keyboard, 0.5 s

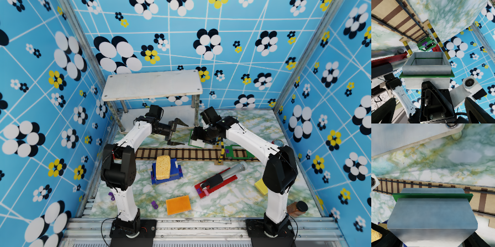R 61 732 495, -41 86 30, 91 42 1, 75. L -14 701 502, 90 44 3, 21 -50 84, 92. Camera 894, -1 77 64, 100 1 0

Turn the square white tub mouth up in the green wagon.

R> x11
